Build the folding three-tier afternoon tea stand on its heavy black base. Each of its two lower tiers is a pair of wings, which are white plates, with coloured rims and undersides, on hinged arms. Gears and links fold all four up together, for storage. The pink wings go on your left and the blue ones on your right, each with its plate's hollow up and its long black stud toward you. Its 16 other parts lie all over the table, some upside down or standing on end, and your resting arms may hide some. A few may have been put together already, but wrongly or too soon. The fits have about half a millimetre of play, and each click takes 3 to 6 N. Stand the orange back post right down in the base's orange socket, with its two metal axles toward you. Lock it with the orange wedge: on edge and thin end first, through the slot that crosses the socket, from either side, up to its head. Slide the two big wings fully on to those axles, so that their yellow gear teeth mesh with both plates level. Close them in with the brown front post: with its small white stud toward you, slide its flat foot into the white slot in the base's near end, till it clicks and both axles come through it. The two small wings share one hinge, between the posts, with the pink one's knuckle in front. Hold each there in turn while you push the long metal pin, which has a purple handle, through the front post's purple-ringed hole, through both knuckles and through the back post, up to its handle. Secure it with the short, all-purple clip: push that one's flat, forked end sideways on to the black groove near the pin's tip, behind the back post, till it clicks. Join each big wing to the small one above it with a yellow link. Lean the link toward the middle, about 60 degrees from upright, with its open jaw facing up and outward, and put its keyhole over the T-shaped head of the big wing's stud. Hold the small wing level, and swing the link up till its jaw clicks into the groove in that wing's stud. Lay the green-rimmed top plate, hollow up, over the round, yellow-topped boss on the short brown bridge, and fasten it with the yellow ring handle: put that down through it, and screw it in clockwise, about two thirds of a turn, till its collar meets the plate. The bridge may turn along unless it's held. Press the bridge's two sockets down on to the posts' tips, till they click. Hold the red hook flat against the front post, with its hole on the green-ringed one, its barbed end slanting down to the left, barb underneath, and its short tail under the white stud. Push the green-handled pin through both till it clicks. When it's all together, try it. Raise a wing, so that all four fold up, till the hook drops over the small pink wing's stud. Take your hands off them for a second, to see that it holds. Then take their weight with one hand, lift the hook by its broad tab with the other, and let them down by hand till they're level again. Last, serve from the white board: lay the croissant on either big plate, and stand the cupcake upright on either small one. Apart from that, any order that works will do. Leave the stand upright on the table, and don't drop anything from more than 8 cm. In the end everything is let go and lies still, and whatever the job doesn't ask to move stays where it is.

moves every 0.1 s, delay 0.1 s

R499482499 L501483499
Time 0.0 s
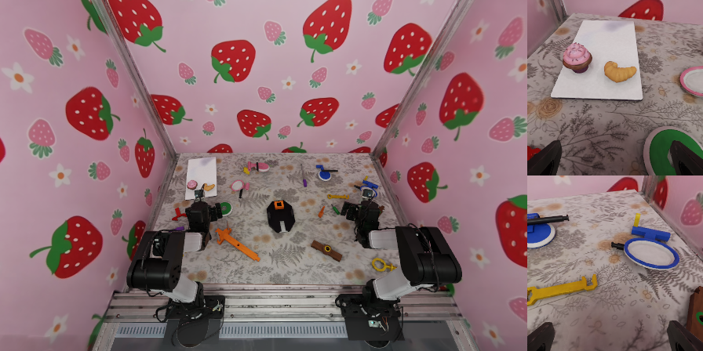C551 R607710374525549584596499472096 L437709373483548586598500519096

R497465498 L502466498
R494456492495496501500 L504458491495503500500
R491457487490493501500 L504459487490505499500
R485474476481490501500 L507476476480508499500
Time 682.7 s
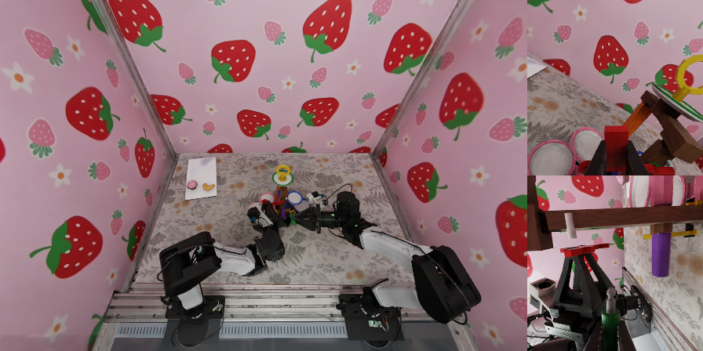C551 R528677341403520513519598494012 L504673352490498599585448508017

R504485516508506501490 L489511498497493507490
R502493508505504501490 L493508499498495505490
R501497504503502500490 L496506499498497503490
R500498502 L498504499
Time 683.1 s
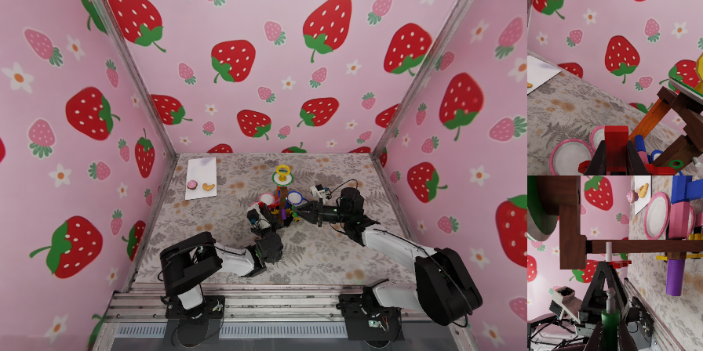C551 R530673345403517520518598501012 L501676352484500599588455514017

hold
hold
hold
L501498500
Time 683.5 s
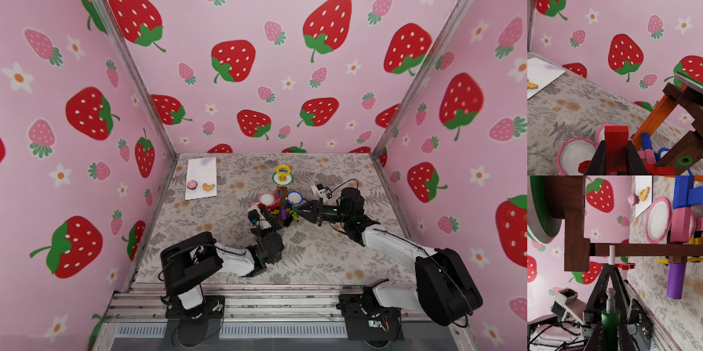C551 R530672346404517521518598502012 L501677351483501598589458516017

L501498500
L501498500
L500498500
L500498500
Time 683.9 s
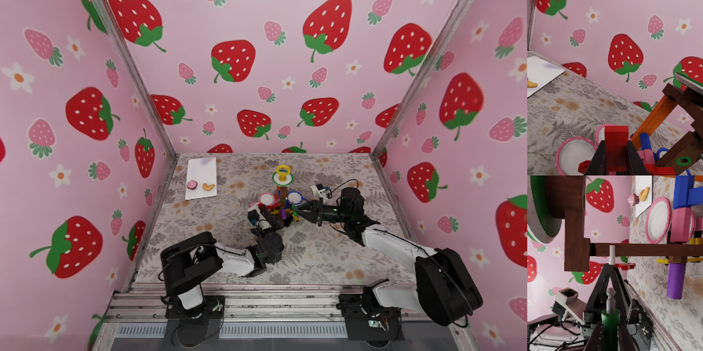C551 R530672346404517521518598502012 L501677351483501598589457516017

L500498500
L500498500
R512510502501499493490 L494504499495499498490
R524520504502498485490 L487511497489498495490
R522520503501498485490 L488510498489498496490
R524528497500496482490 L485517497485496495490
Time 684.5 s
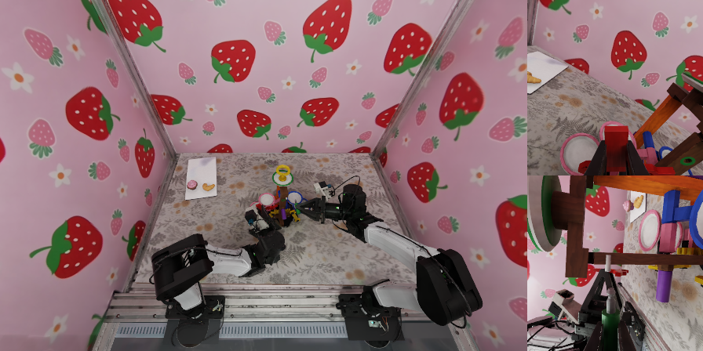C551 R534673349405522523524597506013 L499677350482506598587454518017

R527536493498495478490 L483526496481496496490
R521532491497495482490 L485524496484496498490
R526536494497496480490 L478525495482495496490
R529543493496496477490 L475527494479495495490
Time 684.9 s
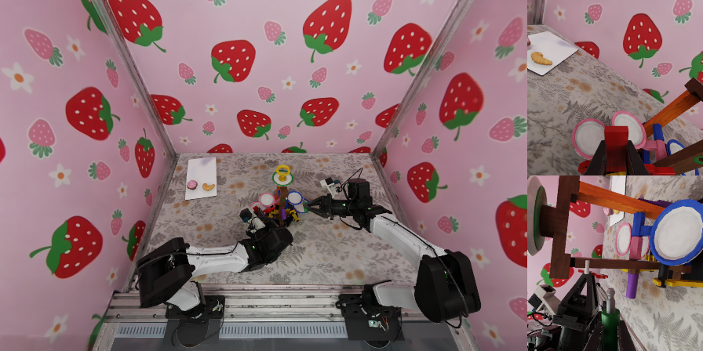C551 R541677351410536524540591512012 L496681349481521596583452527017

R524537493495497481490 L480519496484495496490
R528537495496497479490 L479517495483495494490
R531538493497496477490 L479519493481495493490
R525532494496497482490 L483514496484496494490
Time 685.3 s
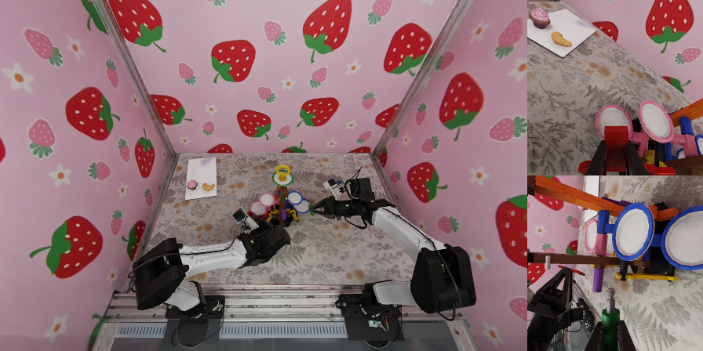C551 R549684352418552523556582515012 L490688347479538590580453538017

R529535494497498480490 L482514495483495494490
R531537493497497478490 L482517494481496493490
R525531494496498482490 L485513496485496495490
R529532496497498480490 L484514494483496494490
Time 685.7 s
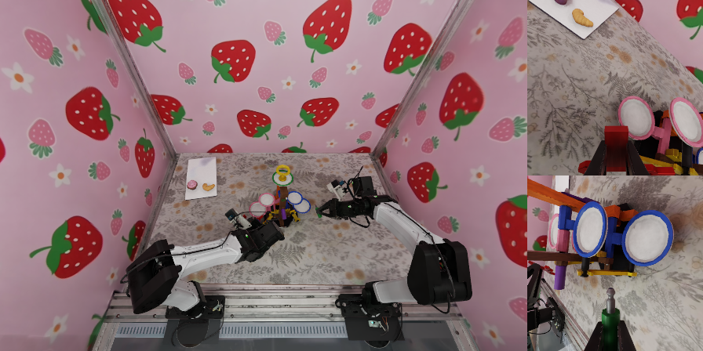C551 R557691354429566524570569519012 L484693346478554581575456550017

R532533496498498478490 L484516493481496493490
R526528495497498482490 L486511495485496494490
R530531496497498480490 L485512494484497493490
R533533497497498478490 L485515493481497492490
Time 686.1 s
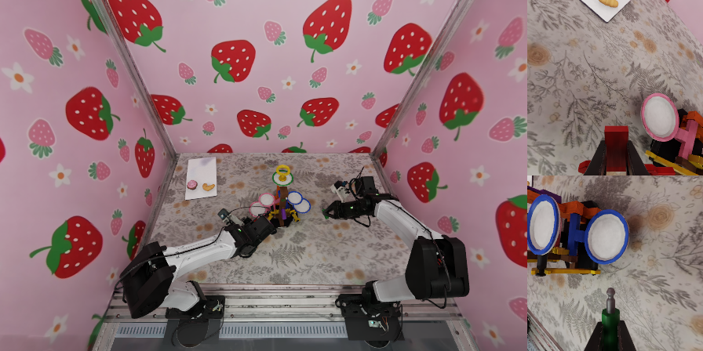C551 R565697355442577527581554522012 L479698344479568570570460559017

R527528496496499482490 L487512495485497494490
R530530496497499480490 L486515492482498495490
R533531496498499478490 L485517491480499494490
R527528495497499482490 L487513493484499495490
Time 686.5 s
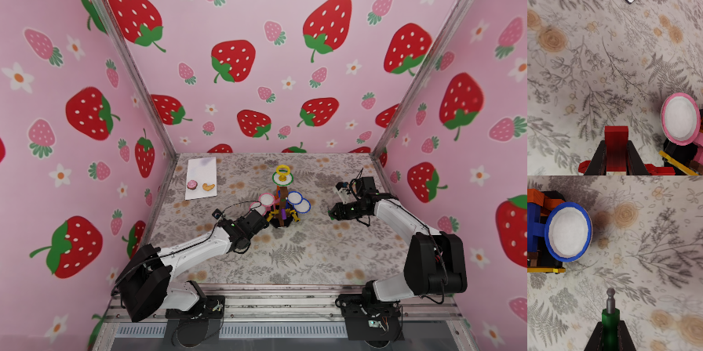C551 R573703357457585529589537525012 L475702342482580558563464569017

R531533495497499480490 L485514492483499494490
R535537494497499478490 L486516490481499493490
R528534492496500483490 L488513492484500495490
R531534492496500481490 L486515490482500495490
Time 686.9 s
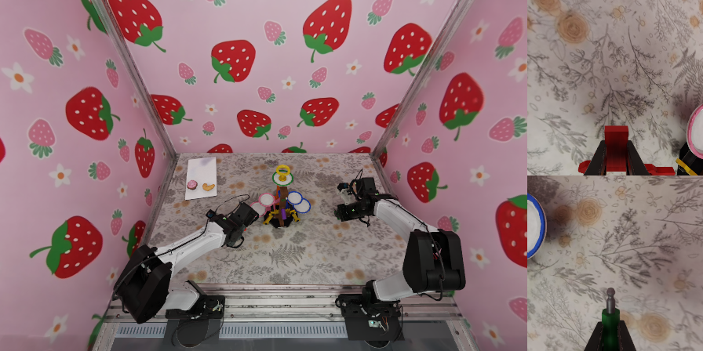C551 R581708360473591532594518527012 L470707341487589544557471577017

R530533494497500481490 L487517489481501495490
R527531493497500483490 L487516491483500495490
R519525491495501488490 L487516491482500495490
R511518490495501493490 L490514491483501495490
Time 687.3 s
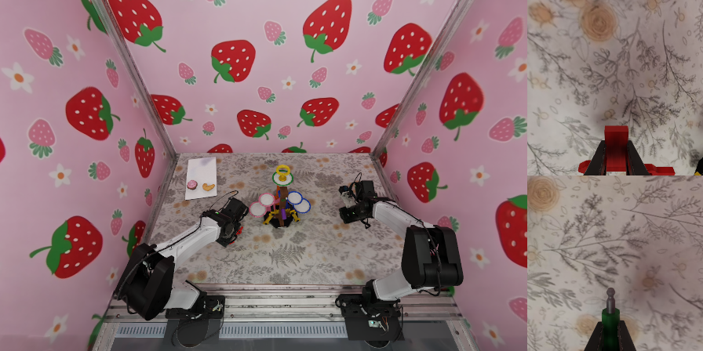C551 R589714361488593534596502529012 L465711339491595529553480582017

R506515489495501497490 L489514492483500495490
R504515487494501498490 L493509494487501496490
R503516486493501499490 L495506495489501496490
R502516485493501499490 L495505496490501497490
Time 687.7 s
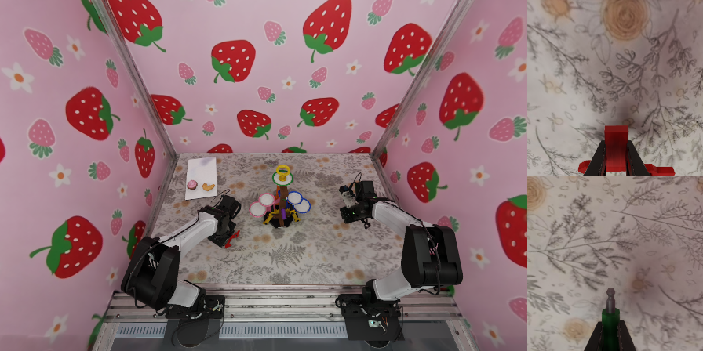C551 R590714362492593536596498529012 L462715337496599516551488585017

R502514486493501500490 L494505496490501497490
R501510489495501500490 L493506496490501497490
R500505494497501500490 L493505496490501497490
R500502496 L493505496490500497490
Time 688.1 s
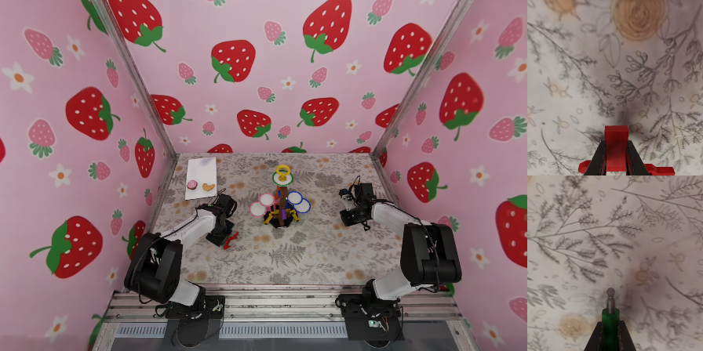C551 R591718359492595532596498528012 L460717336499600509550493586017

R499501497 L495503496492500498490
R499501498 L497502496494501499490
L498500497496501500490
L498500498496501500490
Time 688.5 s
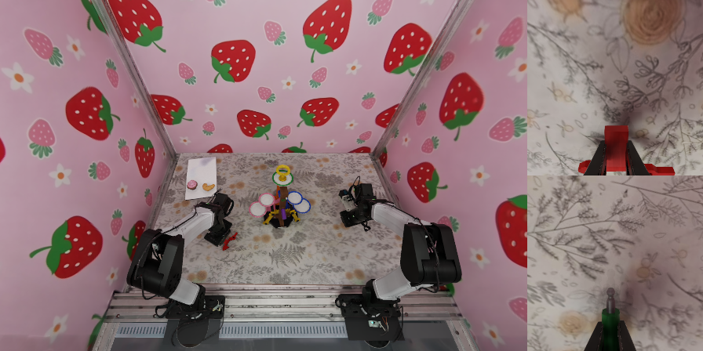C551 R591718358493595530596498528012 L459718336502600504549496587017

L498500498496501500490
L497500498496501501490
L498500499
L498500498
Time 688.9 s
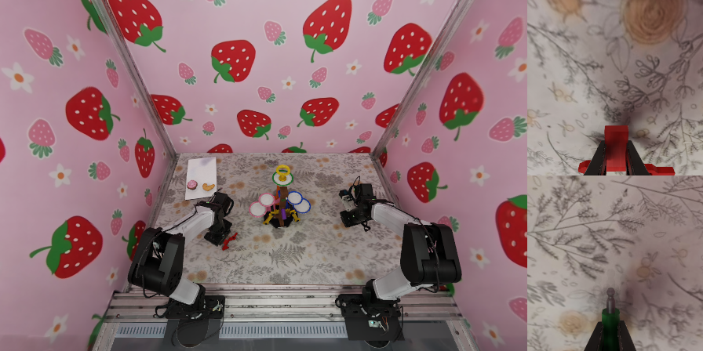C551 R591718358493595530596499528012 L459718336502600502550497587017

L498500499
hold
hold
hold
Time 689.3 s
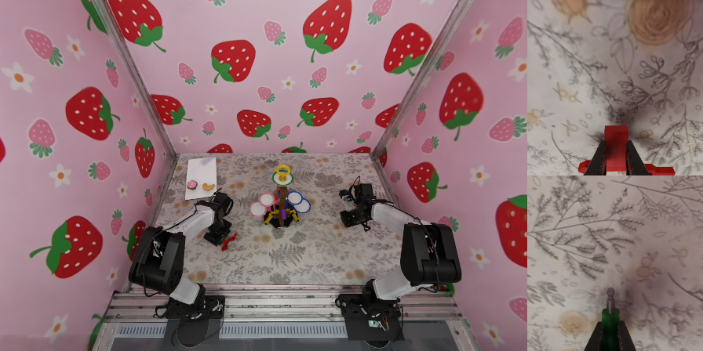C551 R591718358493595530596499528012 L458718335501600500550499586017

hold
R500503500 L500504501
R501506500501499500490 L500507501
R501509500 L500510501
R501508503 L500511501
R500506506503498500490 L500513500
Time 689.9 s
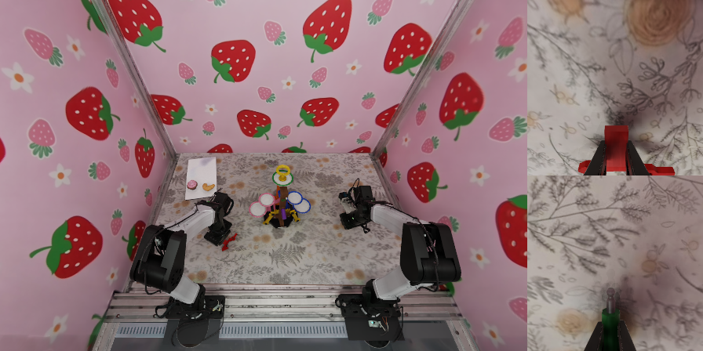C551 R591721356493596528596499528012 L458719336501600500550499586017

R500505507504498500490 L500514498
R500503507504498500490 L499512498
R500501507503498500490 L499509498
R500501505 L500507498
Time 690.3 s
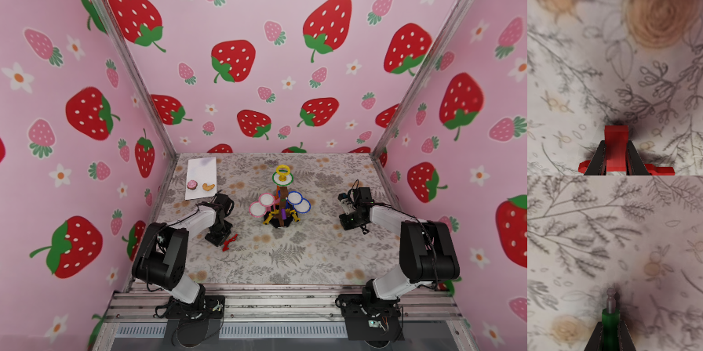C551 R591723357493595529596499528013 L459721336501600500550499586017

R501501504 L499506497
R501501503 L499506497
R500501503 L499506496
R500501503 L499504497
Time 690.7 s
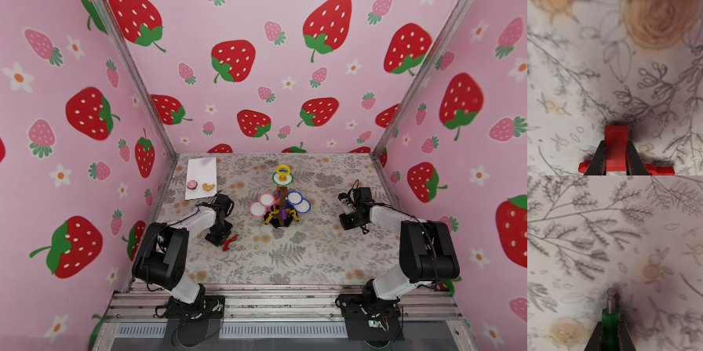C551 R591723358492595530596499529012 L458722336501600501550499586017

L500502499
hold
hold
hold
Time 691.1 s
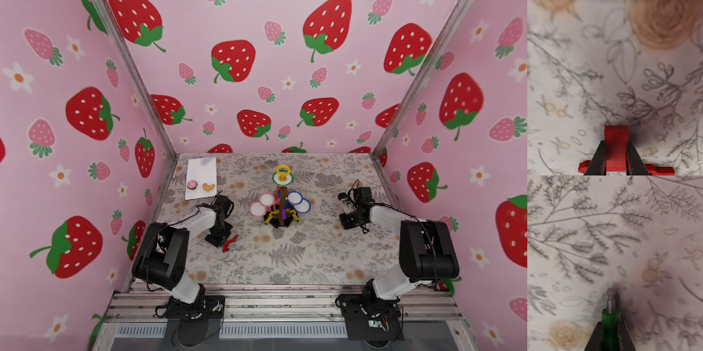C551 R591723358492595531596498529012 L458723336501600501550499586017

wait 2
R499500500500499500525 L500500500500500500523
R498501501499498499525 L500500501500500500523
R498500501499498499519 L499500501500500500519
R498498501
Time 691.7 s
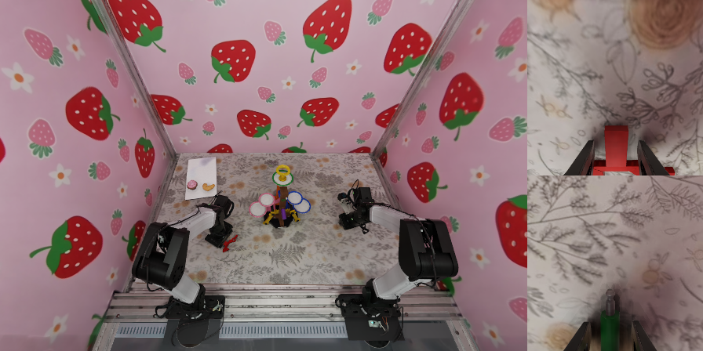C551 R591723358492595530595498530035 L458723336501600501550499586039

R499490498 L500493501
R500482495 L500487501
R501473493503499500500 L499479501
R502463492507499501500 L498472503500500498500
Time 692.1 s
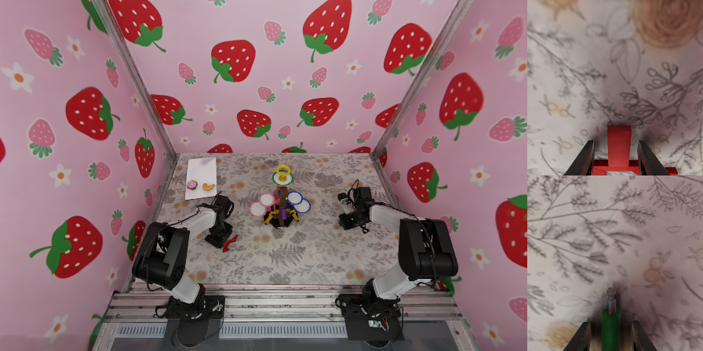C551 R591723357492595529595499530036 L458723335501600499550500586039

R501460495516499504500 L496474506497500492500
R500466495521499506500 L493480506493500486500
R499483493523499508500 L493488504489500482500
R497491499526498509500 L496494502487502479500
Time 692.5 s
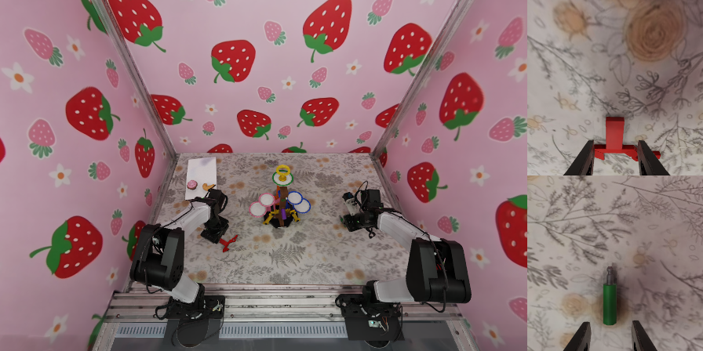C551 R593715354490591540595498530036 L455717338507600497548499588039

R496494507525498508500 L502495499490504483500
R496490514523497506500 L506493498495504488500
R496485520522497504500 L508491498498504493500
R497484519520497503500 L507492499499503495500
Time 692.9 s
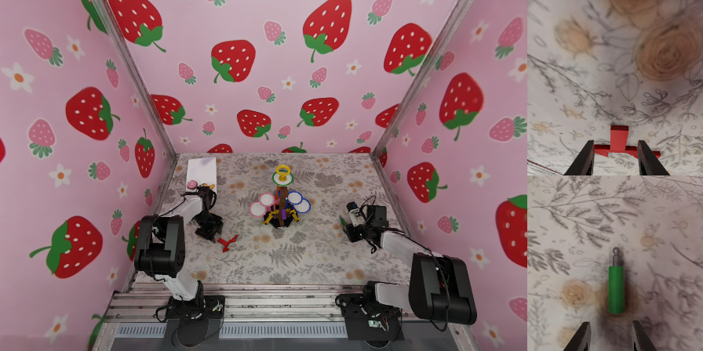C551 R593720350484584552596500529036 L453718338519597488548502588039

R497486515519498503500 L505492501500502496500
R497487513517498503500 L505493501500501497500
R498485512514498502500 L504494502
R498482513512498501500 L502496501
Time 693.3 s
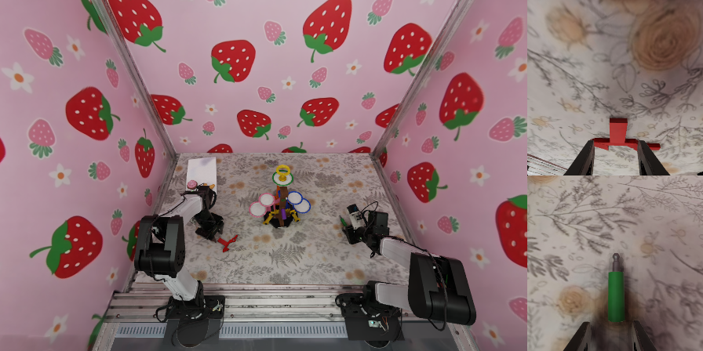C551 R592722351482578560596500529036 L454716338522597487549501587039

R498482513510498501500 L501498500
R498485510508499501500
R498486508507499501500
R498487507506499501500
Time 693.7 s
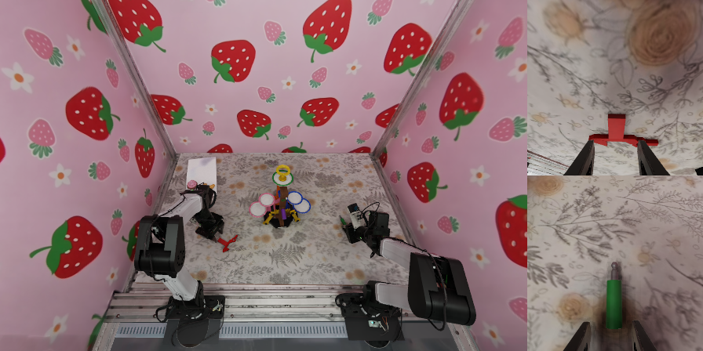C551 R592720352481575563595499530036 L454716338523596487549501587039

R498489506505499501500
R499491504504499500500
R500495502
R500498501
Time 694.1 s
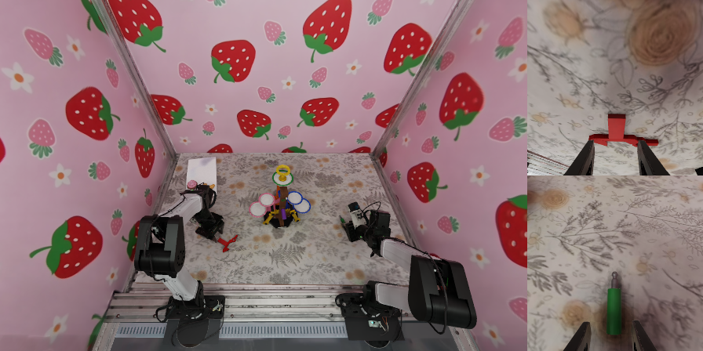C551 R592718354480572566595498531036 L454716338523596487549501587039

hold
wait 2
L502506500
L504510499500501500500
L504512499
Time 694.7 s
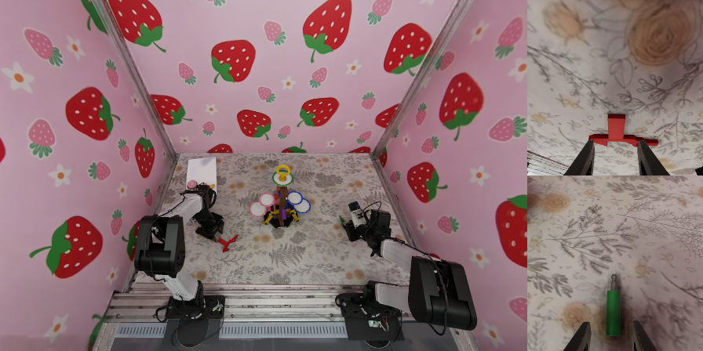C551 R592717354480572567595498531036 L455716338523597487550500587039

L504514497
L503515498
L503516498
L503513498
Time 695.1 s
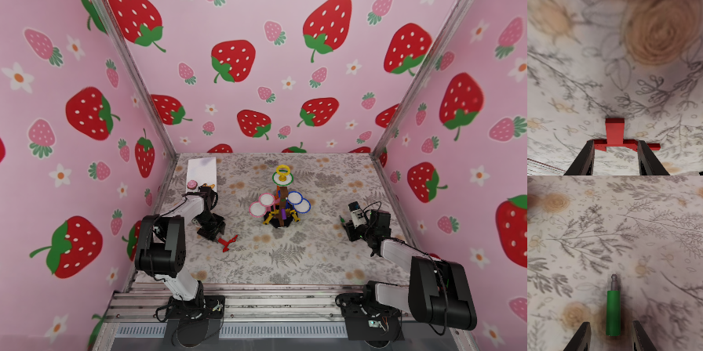C551 R592717354480572567595498531036 L455718338522597487551499586039

L502513498
L503513498
L502514497
L502513497
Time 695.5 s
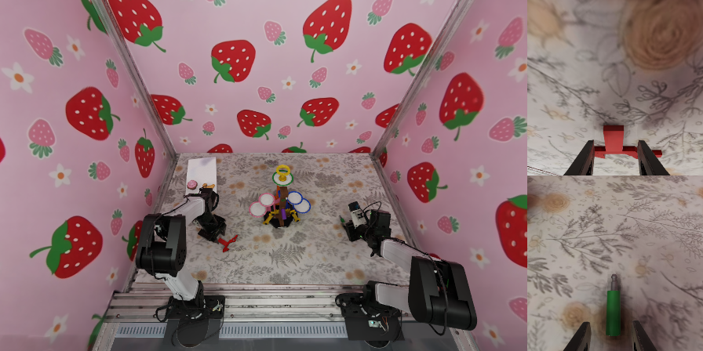C551 R592717354480572567595498531036 L456720338522597488551499586039

L502510498
L501508498
L501507498
L501507497
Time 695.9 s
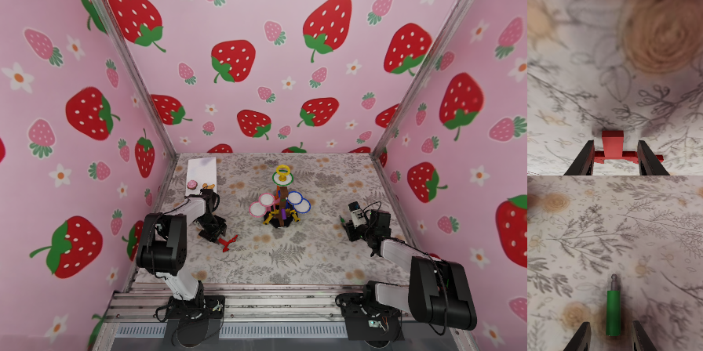C551 R592717354480572567595498531036 L456721338522597488551499586039

L501507497
L501506497
L501503499
hold
